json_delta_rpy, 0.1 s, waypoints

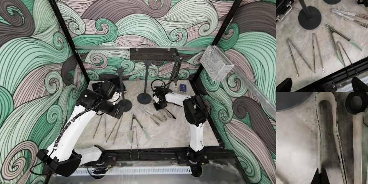R 385 -124 18, 18 6 -98, 38 -93 1, 3. L 199 199 298, 36 -16 -92, -41 -91 0, 94. Camera -147 74 865, 65 -2 -76, -2 -100 1

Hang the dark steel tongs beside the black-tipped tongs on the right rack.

{"right": {"position": {"x": 0.0, "y": 0.0, "z": 10.0}, "rotation": {"roll": 0.0, "pitch": 0.7, "yaw": 1.0}, "grip": 0.00}, "left": {"position": {"x": 0.4, "y": 0.2, "z": 0.0}, "rotation": {"roll": -0.2, "pitch": -0.8, "yaw": 0.2}}}
